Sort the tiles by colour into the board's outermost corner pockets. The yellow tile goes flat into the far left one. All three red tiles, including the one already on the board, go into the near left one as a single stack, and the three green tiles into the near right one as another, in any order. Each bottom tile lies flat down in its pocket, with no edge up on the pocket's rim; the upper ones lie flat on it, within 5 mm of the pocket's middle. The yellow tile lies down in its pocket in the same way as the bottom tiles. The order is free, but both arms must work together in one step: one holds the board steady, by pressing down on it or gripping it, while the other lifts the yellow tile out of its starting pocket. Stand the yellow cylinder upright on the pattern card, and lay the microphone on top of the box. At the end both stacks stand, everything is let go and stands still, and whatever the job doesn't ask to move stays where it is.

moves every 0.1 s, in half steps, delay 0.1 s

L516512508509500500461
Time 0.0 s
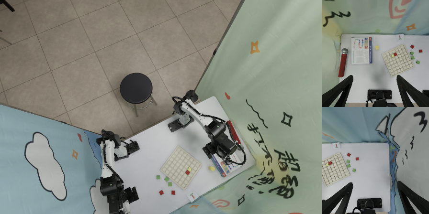C576 R462765186521587455411498455094 L584766250522588457411499453094

L533522515517500498461
L552540525523500499478
L561552535527500496500
L552548534522502496500
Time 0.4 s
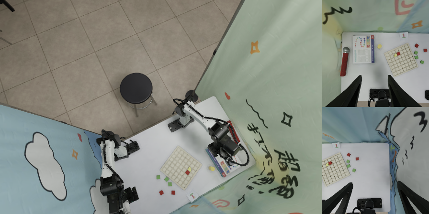C576 R462765186521587455411498455094 L589770252521590463412501452056

L553552533522504496500
L559554529522506493500
L565560530522504493500
L567564531522506493500
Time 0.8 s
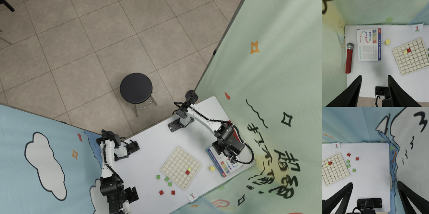C576 R462765186521587455411498455094 L596778257521594473412506452056

L570562530521506491500
L570562530521506491500
L570562530521506491500
L572564531523506492500
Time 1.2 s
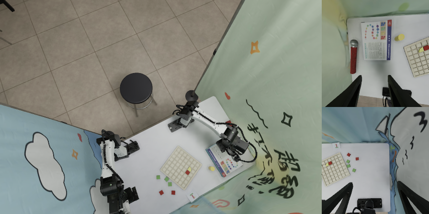C576 R462765186521587455411498455094 L606789261522596482412512454056

L571564533523506492500
L569564532523506492500
L568564534523506492500
L568564534523506492500
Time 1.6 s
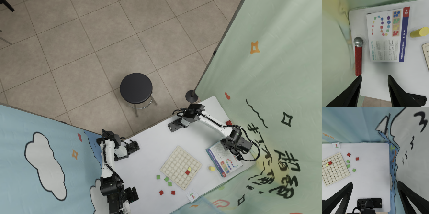C576 R462765186521587455411498455094 L615799265524597491412518457056

L569566537523506492500
L569568537524506493500
L567566536524506493500
L564562534524506493500
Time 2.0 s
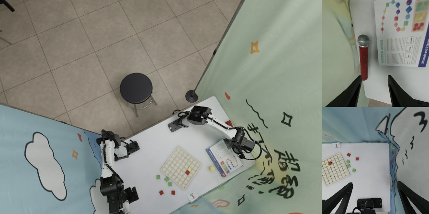C576 R462765186521587455411498455094 L625809269526596500411524460056

L553554533522506493500
L545544531522506493500
L538536527519506494500
L526528523515504497500
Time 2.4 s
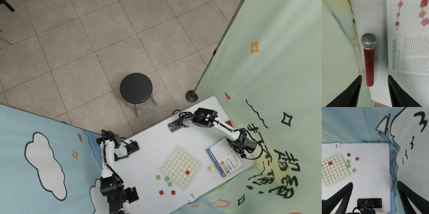C576 R462765186521587455411498455094 L632817272529595507411530465056

L520528522512502499500
L514526521509500500500
L512528520508500502500
L509528521508500502500
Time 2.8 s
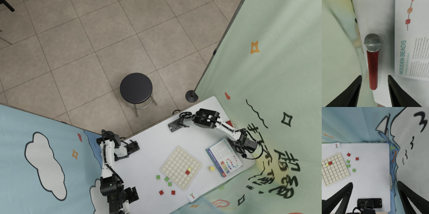C576 R462765186521587455411498455094 L636820273532594509411533467056

L510528519507500504500
L508528520507500504500
L509526518507500504500
L505520516507500504500
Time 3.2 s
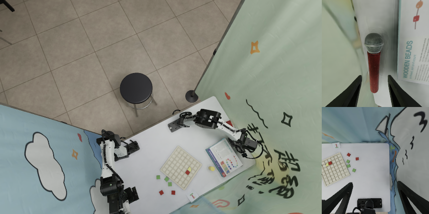C576 R462765186521587455411498455094 L637822274532594509412533467056

L501516514507500504500
L499514515505500503500
L499512515505500503500
L497512514507500504500
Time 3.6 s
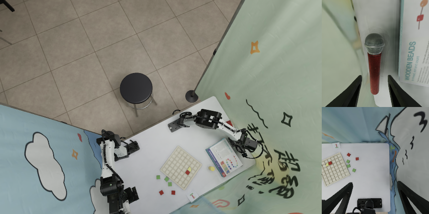C576 R462765186521587455411498455094 L638823274532594509411533467056

L497510514507500504500
L497510514507500504500
L497510514507500504500
L497510514507500504500
L497510514507500504500
L497510514505500503500
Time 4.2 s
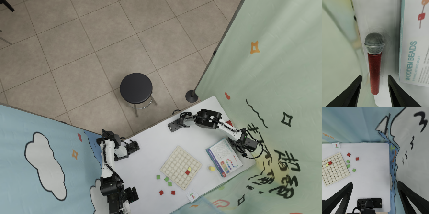C576 R462765186521587455411498455094 L638823275532594510411533468056

L496510512
L496506507
L498504504
hold
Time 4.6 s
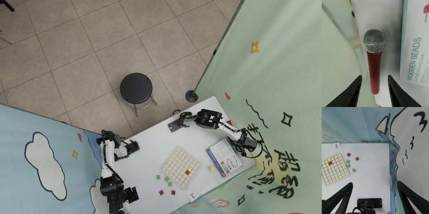C576 R462765186521587455411498455094 L638824276531594511411533468056

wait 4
L490494510504500493500
L483484520507502483500
L486484522505502482500
L504468514501502480500
L524464501495502479500
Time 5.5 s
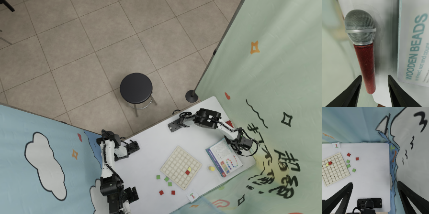C576 R462765186521587455411498455094 L633828280530594516411534470056

L521470502495502484500
L512474502496500486500
L510472498497500489500
L509468496497500489500
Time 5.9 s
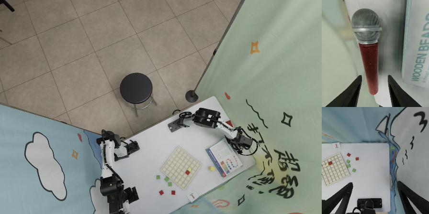C576 R462765186521587455411498455094 L635828281534593516412537471056

L510468494497500489500
L510468494497500489500
L508468493497500489500
L508468493494500490500
L508468493494502490500
L508468493494502490500
L508468493494502490500
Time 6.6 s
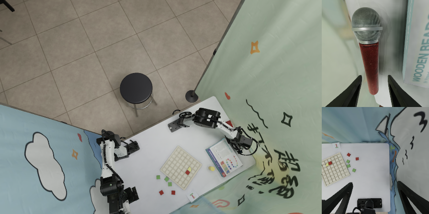C576 R462765186521587455411498455094 L635828281534593516412538471056

L508468493494500490500
L506468492494500490500
L506472494496500491500
L506478494497500494500
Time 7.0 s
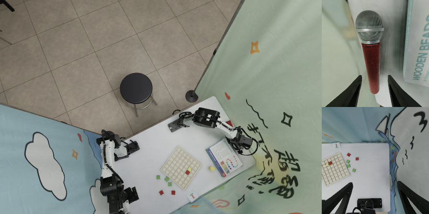C576 R462765186521587455411498455094 L635827281536592516412539471056

L505480496497500494500
L505480496497500494500
L503480495497500494500
L506480494497500494500
L503480495497500494500
L505480496497500494500
L505480496497500494500
L505480496497500494500
L503480495497500494500
L505480496497500494500
L503482495497500494500
L503484495
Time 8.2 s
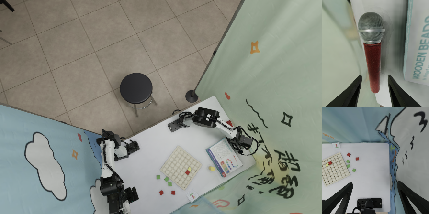C576 R462765186521587455411498455094 L636826281536592515413539471056

L503486495
L503486495
L509492496
L515496497
L522514501
L528532503
L529546504
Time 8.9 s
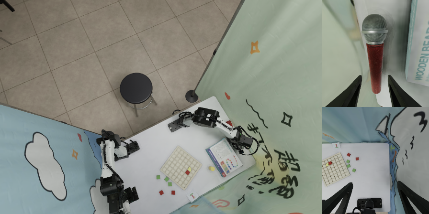C576 R462765186521587455411498455094 L637826281539591515414541470056

L523560503
L516552499
L511538497498500504500
L507522495498500504472
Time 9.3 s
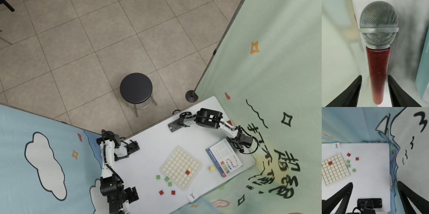C576 R462765186521587455411498455094 L640832283539591515414542470056

L506518494498500504472
L505514496498500504484
L503514495498500504493
L504514493498500504493
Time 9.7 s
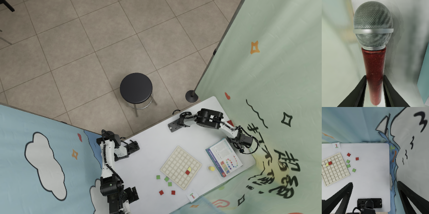C576 R462765186521587455411498455094 L641833283539591516414542470035

L503514495498500504493
L506490494
L506466494497500501490
L499434484497498501490
L495404475496494500490
L482404449495492497504
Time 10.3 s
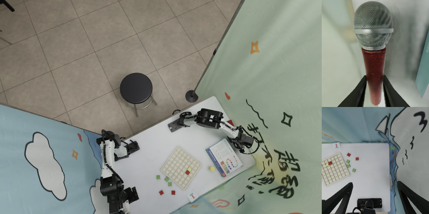C576 R462765186521587455411498455094 L641830283537591516413540470034

L464416431493488496500
L448436418495488497490
L444456418496486500490
L447460425496484498504
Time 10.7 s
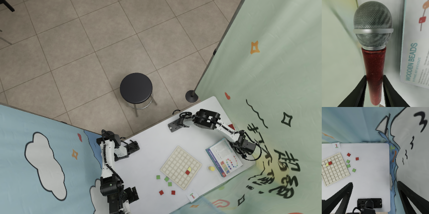C576 R462765186521587455411498455094 L637821272538591514414541468034

L453462426497482496500
L454470424498482495490
L454480424498480495490
L453492426499480497504
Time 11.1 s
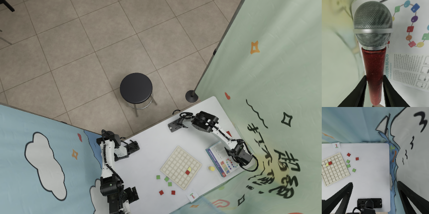C576 R462765186521587455411498455094 L629817259539591514416541465034

L469500452502482501500
L472508458502484501490
L476508465503484499490
L475510462503484499504
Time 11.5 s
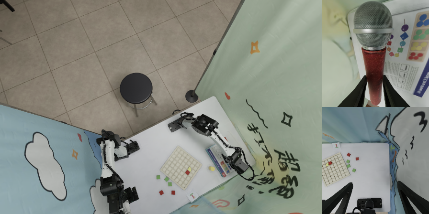C576 R462765186521587455411498455094 L624817250539591515418541460034

L473508456501488498500
L481504467501490498500
L488506480504490497490
L492510485504492497490
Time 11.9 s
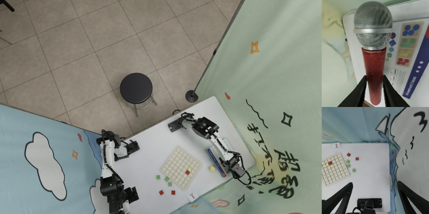C576 R462765186521587455411498455094 L620819245538591515419541457034

L492512485504494497504
L493514483
L493516483
L493520483503496499490
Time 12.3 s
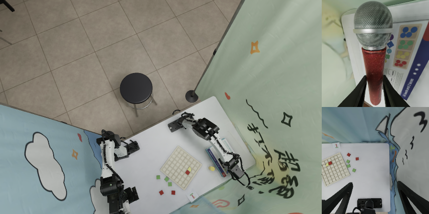C576 R462765186521587455411498455094 L620820244538591516420541456034

L492518485
L495514488503498499504
L497510489
L497510489
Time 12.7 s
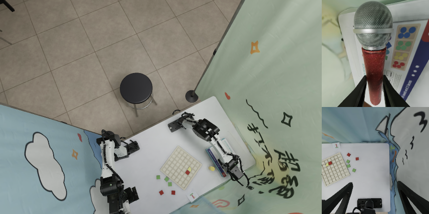C576 R462765186521587455411498455094 L619822243537591517420541456034

L496510491504498497490
L496510491
L496510491504498497504
L496510491
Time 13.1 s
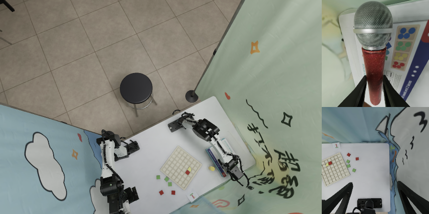C576 R462765186521587455411498455094 L619822243538591517420541456034

L496510491
L497510494503498499490
L497510494
L497510494504498500504
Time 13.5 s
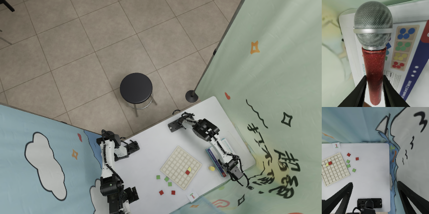C576 R462765186521587455411498455094 L619822243538591517420541456034

L497510494
L495510493
L497508494503498499490
L498508492
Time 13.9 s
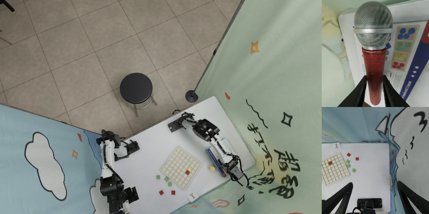C576 R462765186521587455411498455094 L619822243538591517420541456034

L497508494503498499504
L497508494
L497508494
L495508493503498499490
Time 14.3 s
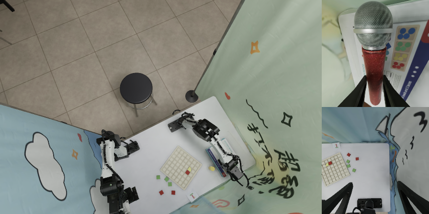C576 R462765186521587455411498455094 L619822243538591517420541456034

L497508494503498499504
L497506494
L497506494
L497506494503498499490
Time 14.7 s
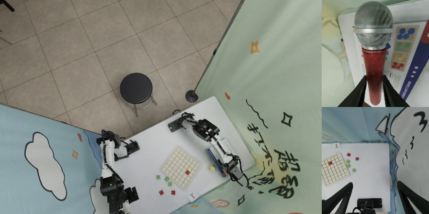C576 R462765186521587455411498455094 L619822243538591517420541456034

L497506494
L498506495503498499504
L497512496
L496516498504496502500
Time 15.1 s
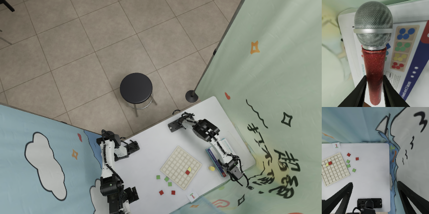C576 R462765186521587455411498455094 L619822243538591517420541455034

L498520499
L496526500504496505500
L496526500504496505500
L496526500504498505500
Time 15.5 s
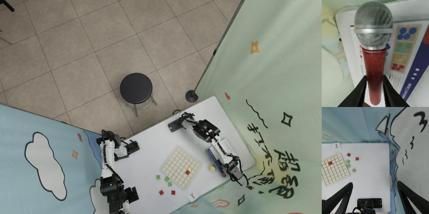C576 R462765186521587455411498455094 L619824243537591518420541455034

L496528500504498505500
L495530502506498506500
L495532502506498506500
L494536503508498506500
